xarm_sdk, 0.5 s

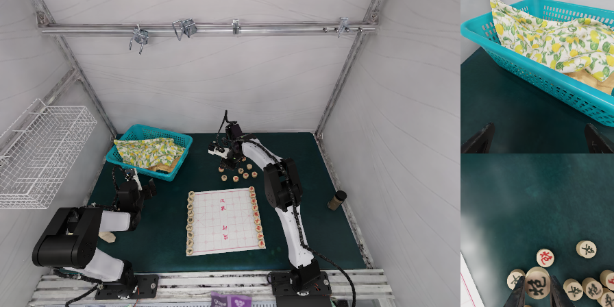R 480 -30 67, 19 47 -86, 93 -36 1, 25. L 376 330 79, 88 21 -42, 24 -97 1, 93. Camera -127 -52 872, 64 -1 -77, -2 -100 0
right.set_servo_cartesian([480.3, -29.8, 67.3, 179.3, -30.2, 69.0])
right.set_gripper_position(224)
left.set_servo_cartesian([376.4, 330.0, 78.7, 179.0, -65.0, 14.8])
left.set_gripper_position(850)

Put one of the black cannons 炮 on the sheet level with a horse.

right.set_servo_cartesian([415.0, 14.7, 87.6, 177.2, -33.5, 67.8])
right.set_gripper_position(180)
left.set_servo_cartesian([376.5, 330.0, 78.9, 179.2, -65.1, 14.6])
